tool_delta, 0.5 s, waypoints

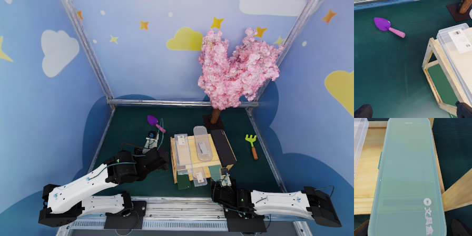R 263 863 267, -7 61 79, 99 -2 10, 90. L -88 597 301, 13 68 72, 98 1 -19, 91. Camera 899, 2 77 64, 100 -2 0

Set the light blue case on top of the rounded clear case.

R507498497501503503471 L500500500500500500501
